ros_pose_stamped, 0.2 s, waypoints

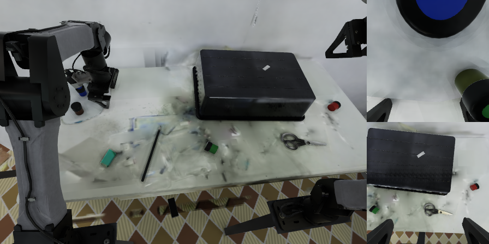R 280 -351 315, 49 1 -87, 1 -100 -1, 92. L 458 250 13, 1 1 -100, 98 -18 1, 92. Camera -27 80 567, 53 -13 -84, -14 -99 6
right_pose: {position: {x: 0.2801, y: -0.3513, z: 0.3153}, orientation: {x: -0.968, y: -0.006, z: -0.251, w: 0.005}}
right_gripper: {position: 0.0920}
left_pose: {position: {x: 0.4580, y: 0.2503, z: 0.0132}, orientation: {x: -0.767, y: -0.642, z: -0.006, w: 0.001}}
left_gripper: {position: 0.0920}

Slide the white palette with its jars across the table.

right_pose: {position: {x: 0.2801, y: -0.3513, z: 0.3154}, orientation: {x: -0.968, y: -0.006, z: -0.251, w: 0.005}}
left_pose: {position: {x: 0.4570, y: 0.2793, z: 0.0142}, orientation: {x: -0.768, y: -0.640, z: -0.022, w: 0.016}}
